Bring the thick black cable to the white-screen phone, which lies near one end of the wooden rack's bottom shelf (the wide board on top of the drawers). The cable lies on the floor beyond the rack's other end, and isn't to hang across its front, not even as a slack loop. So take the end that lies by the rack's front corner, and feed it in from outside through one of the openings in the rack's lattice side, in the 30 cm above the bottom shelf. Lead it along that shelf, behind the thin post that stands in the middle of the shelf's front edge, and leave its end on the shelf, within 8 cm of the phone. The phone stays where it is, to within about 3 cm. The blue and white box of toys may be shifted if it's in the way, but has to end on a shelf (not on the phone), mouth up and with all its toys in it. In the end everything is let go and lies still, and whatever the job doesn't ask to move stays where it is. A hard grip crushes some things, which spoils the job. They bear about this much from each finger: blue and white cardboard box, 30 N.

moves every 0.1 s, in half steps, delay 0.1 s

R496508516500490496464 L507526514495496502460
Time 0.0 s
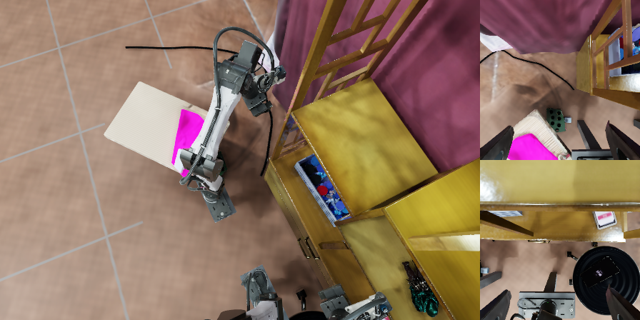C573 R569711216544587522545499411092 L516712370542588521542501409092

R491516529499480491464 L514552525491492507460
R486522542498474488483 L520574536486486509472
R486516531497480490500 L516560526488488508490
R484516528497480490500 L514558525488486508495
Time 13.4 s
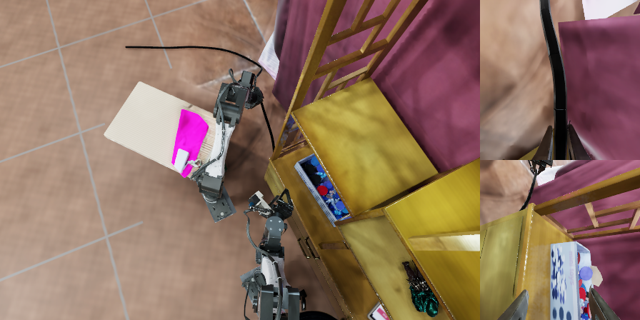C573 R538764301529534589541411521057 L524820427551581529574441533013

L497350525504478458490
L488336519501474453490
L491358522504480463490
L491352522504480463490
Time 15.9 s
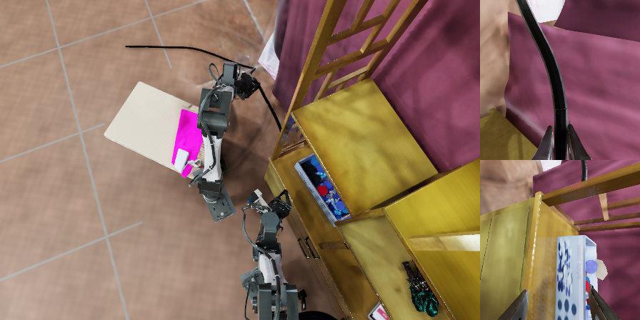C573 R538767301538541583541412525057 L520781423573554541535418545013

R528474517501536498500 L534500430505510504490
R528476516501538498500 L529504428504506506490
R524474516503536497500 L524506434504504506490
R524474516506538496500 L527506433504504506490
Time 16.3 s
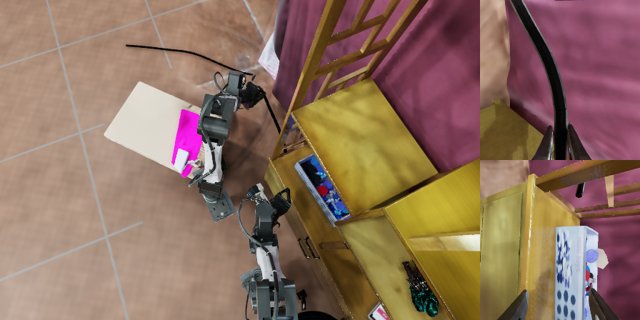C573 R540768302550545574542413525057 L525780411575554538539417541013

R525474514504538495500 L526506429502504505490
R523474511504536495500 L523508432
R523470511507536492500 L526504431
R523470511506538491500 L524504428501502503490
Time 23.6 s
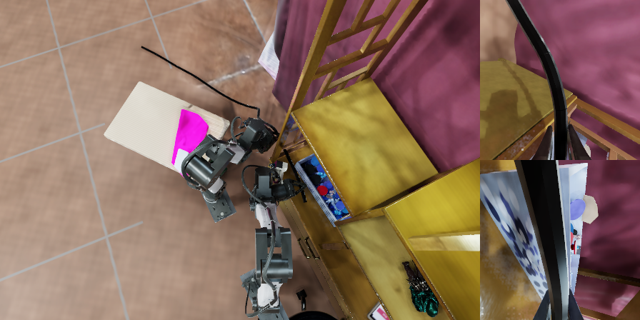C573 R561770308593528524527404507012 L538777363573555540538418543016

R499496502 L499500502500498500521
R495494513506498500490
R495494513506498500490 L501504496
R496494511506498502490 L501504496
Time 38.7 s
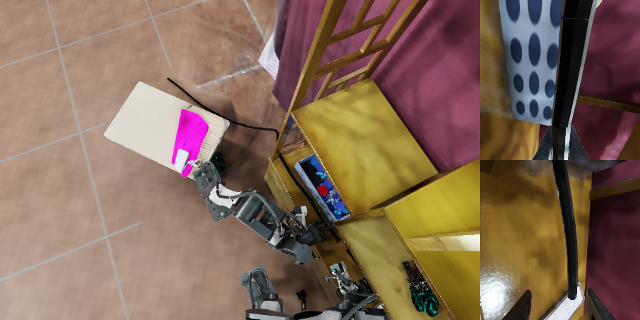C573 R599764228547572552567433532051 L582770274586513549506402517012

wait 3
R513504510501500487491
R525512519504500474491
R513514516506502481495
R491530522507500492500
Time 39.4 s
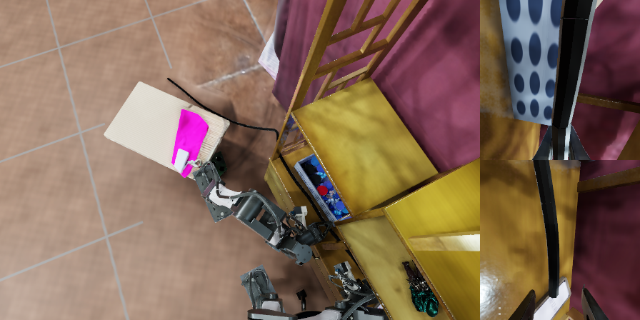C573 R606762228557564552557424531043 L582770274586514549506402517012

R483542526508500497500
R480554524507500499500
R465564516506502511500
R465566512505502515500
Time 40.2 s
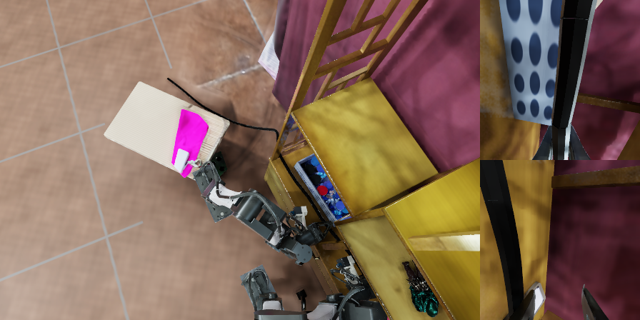C573 R612761233569547555538412528043 L583770274586514549506402517012

R467562508504502512500
R464560505502502518500
R460556503501502520500
R460552503501502520500
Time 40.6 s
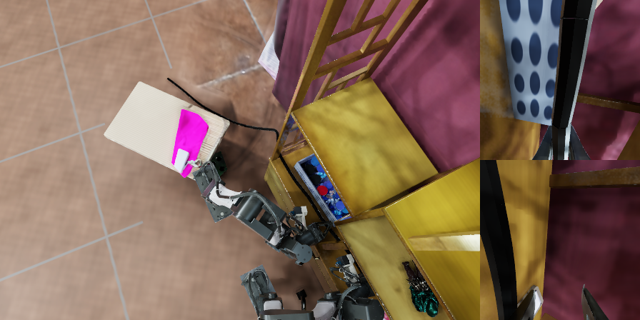C573 R614762234571544556534410527043 L583770274586514549506402517012

R461550502501502520500
R461550502501502520460
R465542501500502515460
R478526500501500509482
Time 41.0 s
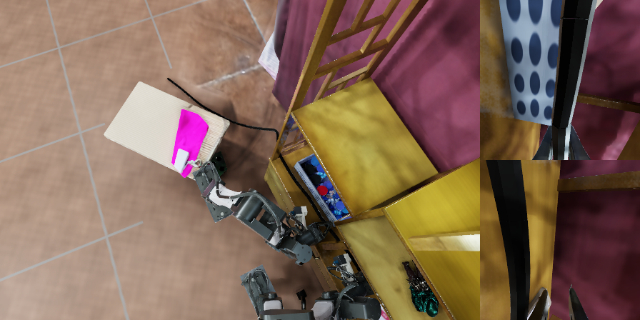C573 R610766234569547555539412527009 L583770274586514549506402517012

R490510498
hold
hold
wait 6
R486490492
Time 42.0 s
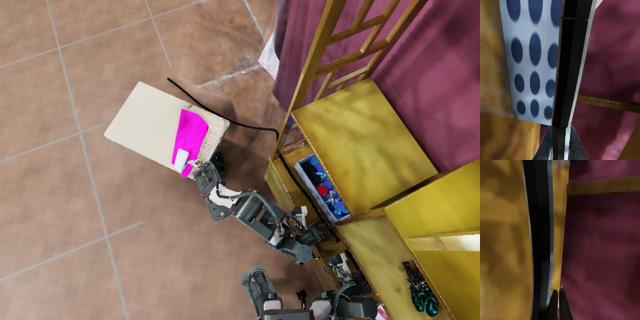C573 R608769234567549555542413527000 L583770274586514549506402517012

R476482484
R476472480
R483468483500498494500
R489476489499496493500
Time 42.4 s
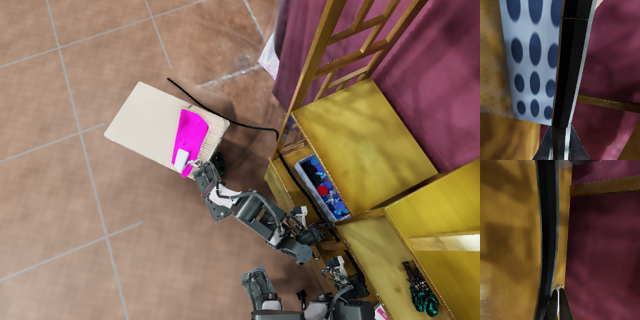C573 R605768232566551555545414525000 L583770274586514549506402517012

R490480492499496493540
R490482492499496493540
R491482490499496493531
R491480490499496493509
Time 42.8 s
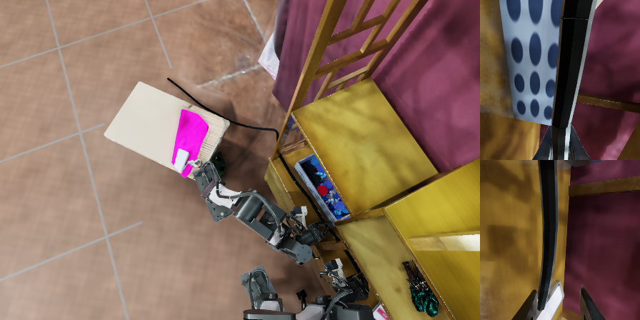C573 R602766230566551555545414525041 L583770274586514549506402517012

R490480492499496493500
R492480493499496493500
R495484496499498493500
R499488497499498493500
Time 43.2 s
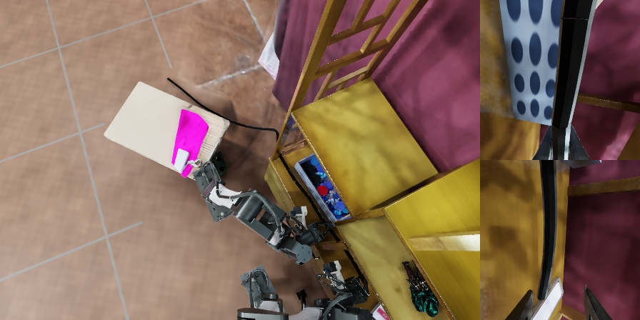C573 R601764229566550555544414525047 L583770274586514549506402517012

R501492498498498495500
R503492499498498495500
R503492499498498495500
R503492499498498495500
R503492499
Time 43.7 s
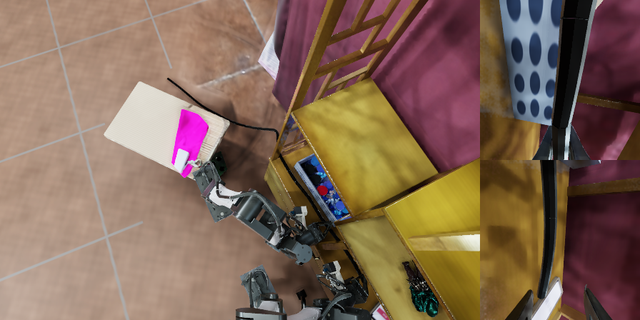C573 R600764228567550555544414526047 L583770274586514549506402517012

R503494499
R503494499
R502496501
R502496501
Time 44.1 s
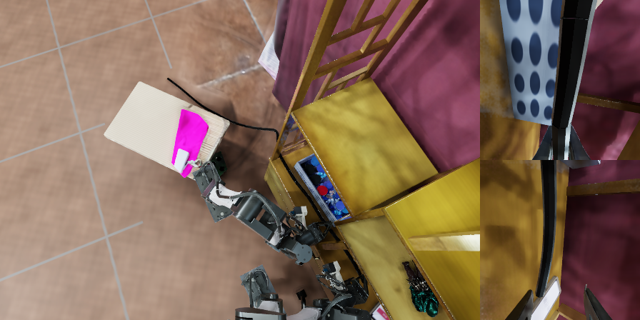C573 R600764228567550555542413526047 L583770274586514549506402517012

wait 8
R501508503507504505500
R500520506513508510500
R497534507517512516500
R486556507522516526500
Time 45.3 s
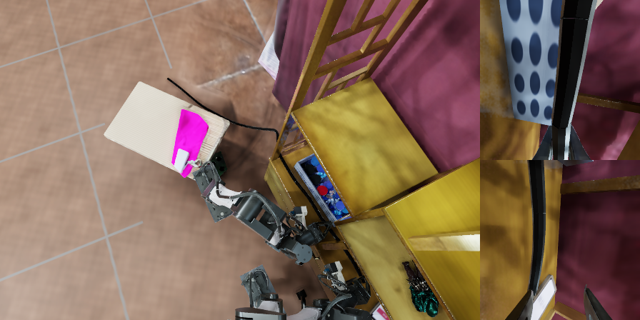C573 R602762228569546555540412524047 L583770274586514549506402517012

R493560517516512524500
R506552522512508520500
R512548520506508517500
R507538509503508514500
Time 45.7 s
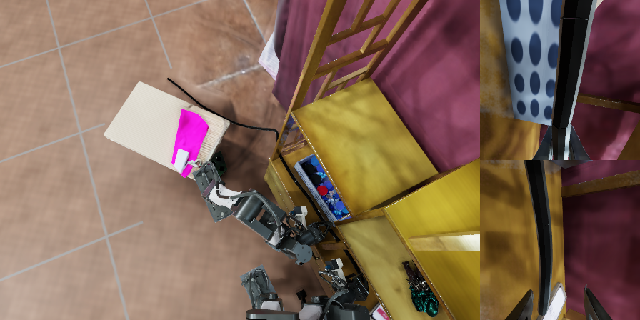C573 R603767231568546557546413516047 L583770274586514549506402517012

R510528506501508509500
R512524507500506506500
R513526510499506508500
R516522509500506506500
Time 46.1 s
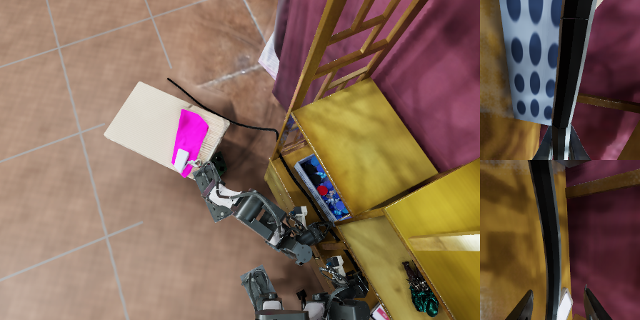C573 R604771233567548557549414515047 L583770274586514549506402517012

R519516507500506504500
R522514509500506504500
R521510506
R517506505
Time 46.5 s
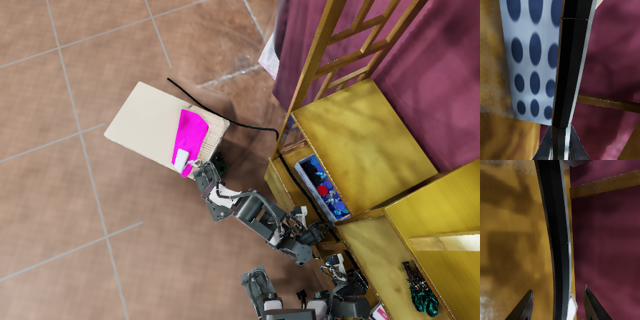C573 R605773235566549557550415515047 L583770274586514549506402517012

R513504501
R513502501
R513502501
R513502501500504500460
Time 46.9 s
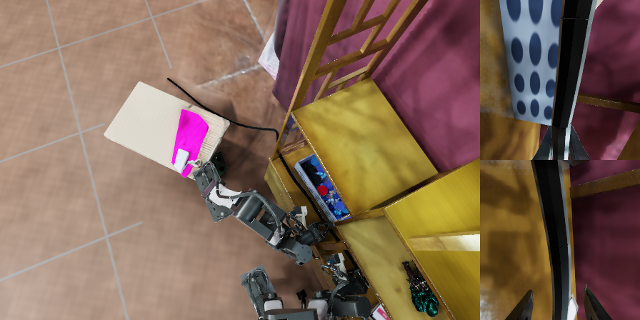C573 R605773235567549556551415514047 L583770274586514549506402517012

R508504501500504500460
R504504500499502502475
R503502499499502502488
R503502499500500500489
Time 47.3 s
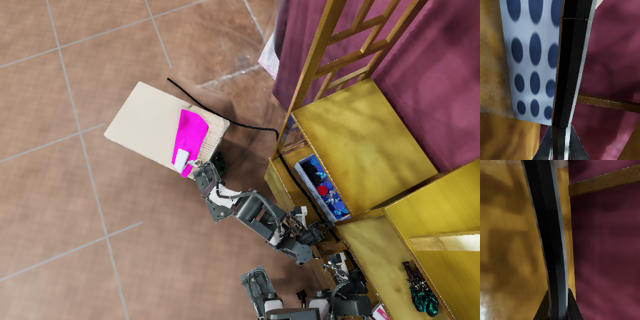C573 R606773235567549555551415514012 L583770274586514549506402517012

R501502498500500500489
hold
hold
hold
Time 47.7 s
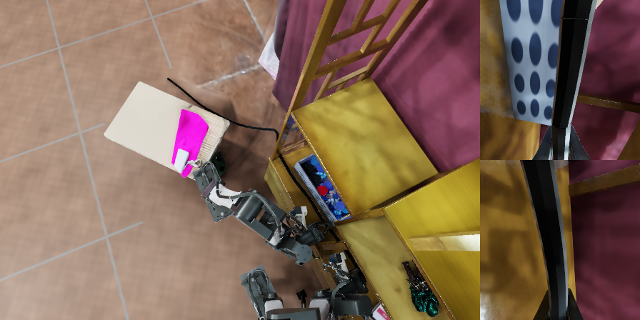C573 R607774235567549555551415514012 L583770274586514549506402517012

hold
L500500500500500500528
L500500500500500500528
L500500500500500500520
hold
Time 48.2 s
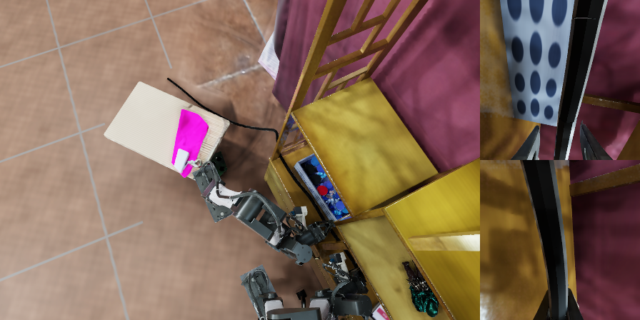C573 R607774235567549555551415514012 L583770274586514548506402517038

hold
hold
R506500496498498506490 L473496487503500499517
R514502491496496511490 L445490476505500498517
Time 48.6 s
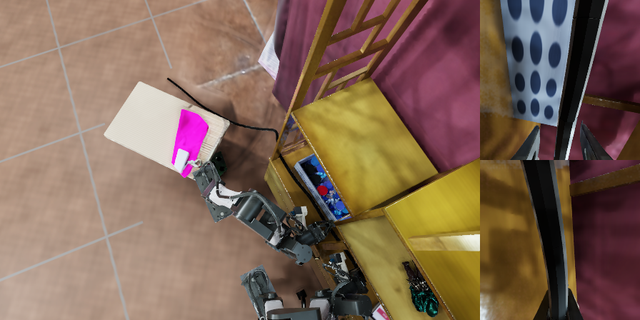C573 R606774235566550555552416514012 L582770274586514548506402517043

R520496488494496510490 L435488474506500496509
R528492483493496508490 L425470494504496495500
R533494477493496508490 L421454514505494493500
R533494477493498506490 L429452521503492493500
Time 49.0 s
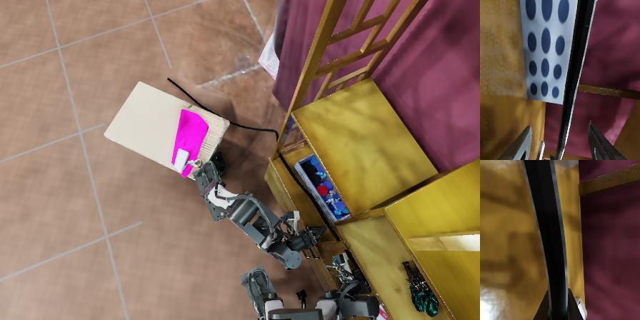C573 R608776234559558556560422517012 L573770269588512545507401514055

R532494478493496506490 L429454528504494495500
R530494480494496510490 L424458534506494496500
R530494480494496509490 L430460535504494495500
R530492478493496506490 L430462535504494495500
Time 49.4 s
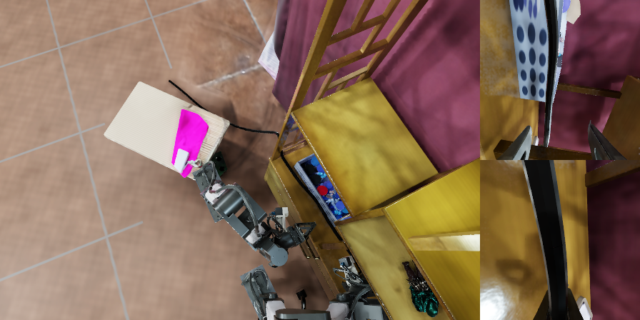C573 R611777232553565555566428521012 L562763272589510545504401514055

R529494477493496508490 L432464535504494495500
R528496479493494508490 L434464536504496495500
R524494484495496502490 L452476528505494498500
R527496481495496507490 L470490520506494500500
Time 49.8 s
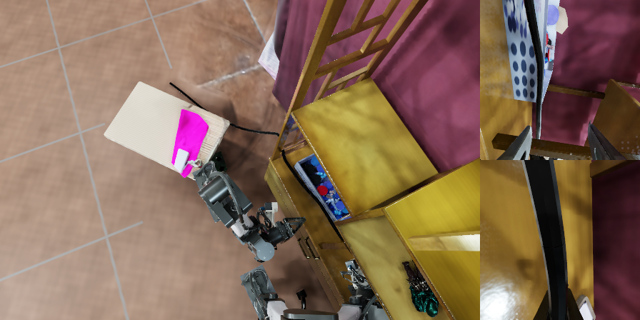C573 R614777229547570553571434525012 L553757275589507545500401515055

R527500476495496513490 L483498515506494502500
R528498479494496509490 L486500514506496502500
R524502482 L489498511
R517508485 L489498511
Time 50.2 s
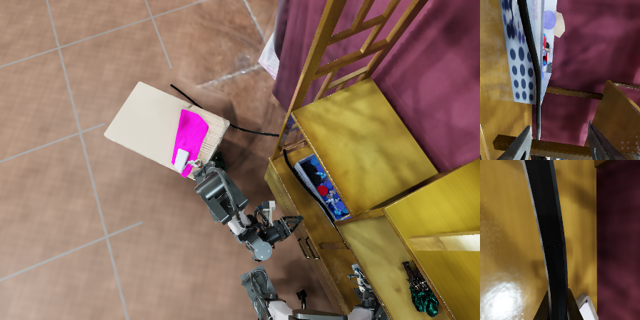C573 R618777227541575552575439528012 L552756276589507546501401513055

R511516483 L489500511
R510508485 L491498507
R514504486 L494498504
R516504487 L497498503
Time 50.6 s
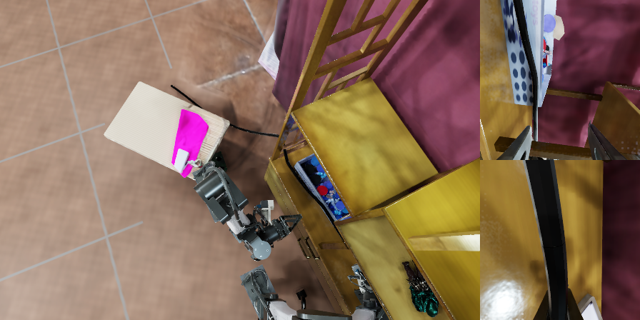C573 R618780226540576552575441529012 L550756277588507547501401513055

R517510485
R514510486
R513504488
R510498491
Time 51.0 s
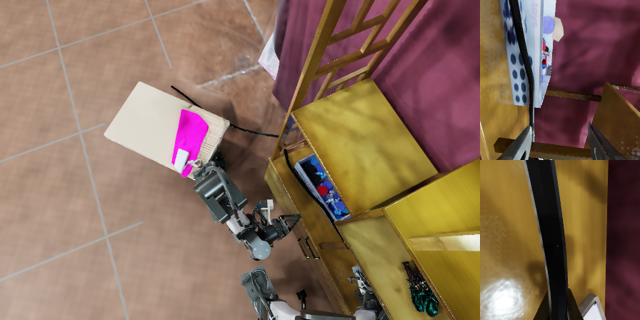C573 R619782225540576551575441529012 L550756278588506547500401513055

R511494494
R510492496
R510492496
R510494496
R508496497
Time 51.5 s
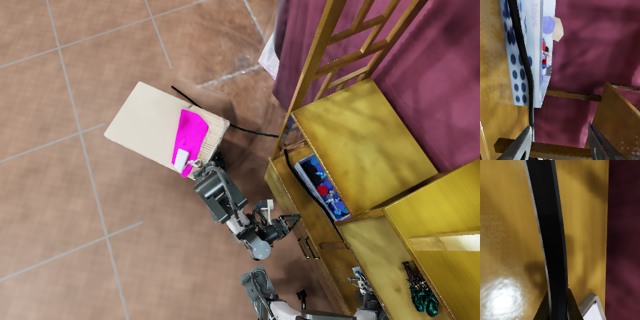C573 R620782224541576551575440529012 L550756278588506547501401512055

R503498497
hold
hold
hold
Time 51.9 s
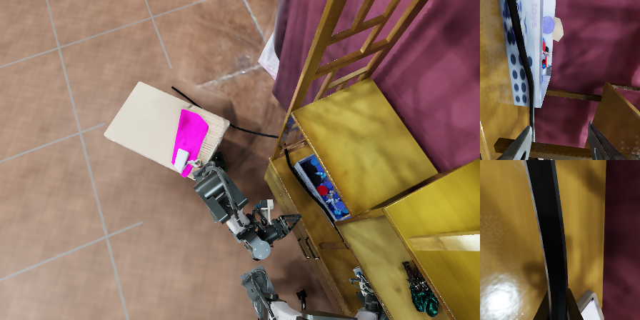C573 R620782224541575552574439529012 L550756278588506547501401512055

hold
hold
R499500502502500501520
R499500502500500500520
R499500502500500500515
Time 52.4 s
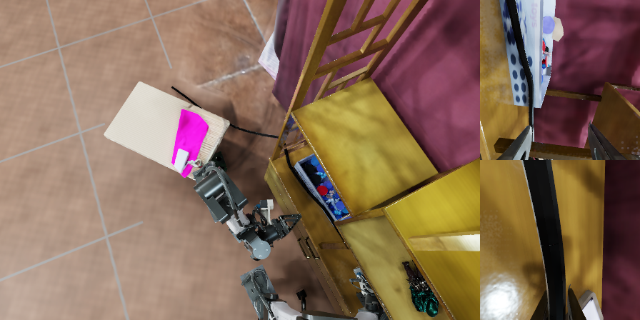C573 R621782223542575552574439528023 L550756278588506547501401512055

R496502505
R496502505
R496502505
R478476485502506501500
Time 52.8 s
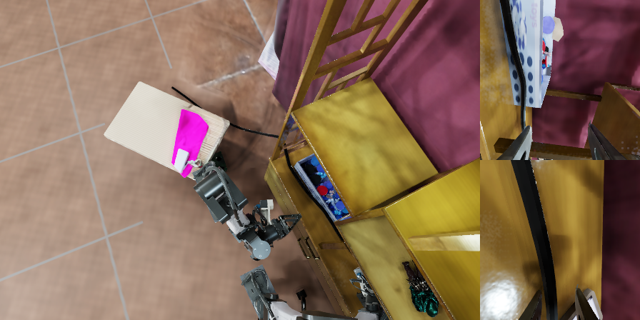C573 R621781223542575552574439528030 L550756278588506547501401512055

R460452465504512500500
R436430455504516500526
R422422454505518498526
R417424465504516500512
R418430469502514501500
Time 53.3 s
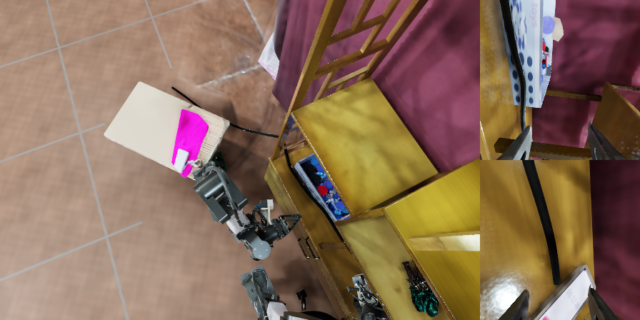C573 R613770216547573549575437521055 L550756278588506547501401512055

R422428475500514500500
R428422476497516497500
R455436482497510492500
R476474490499506497500
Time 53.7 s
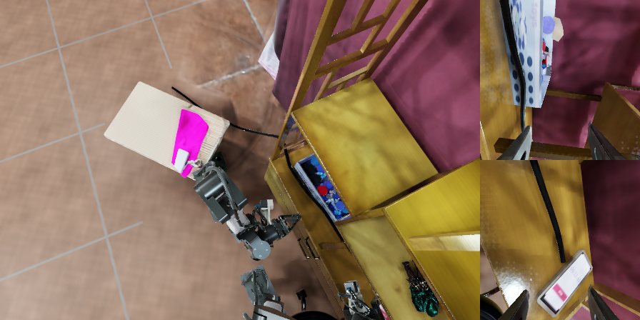C573 R601757212551573546576437515055 L550756278588506547501401512055

R487502495
R488506497
R490506498
R489506500
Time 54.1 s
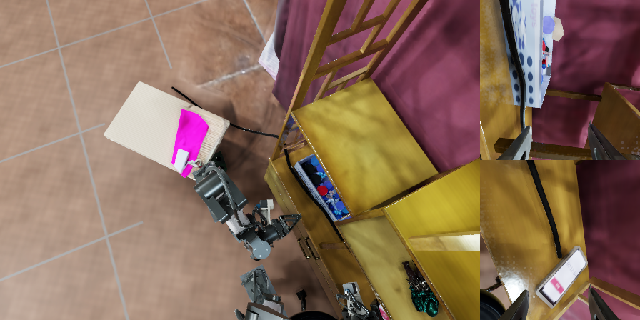C573 R600755211553572545576436514055 L550756278588506547501401512055

R492504499
R492504499
R494502500
R496502500
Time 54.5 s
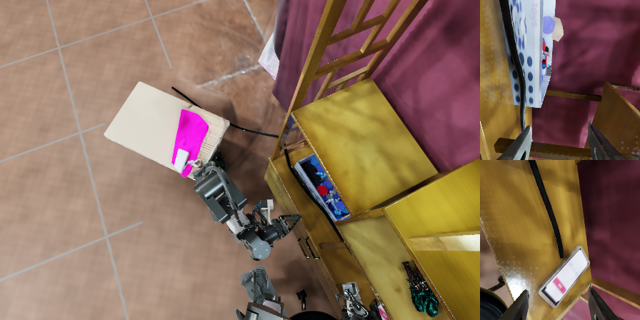C573 R600756211552573545576437514055 L550756278588506547501401512055

R496504500
R496504500
R496504500
hold
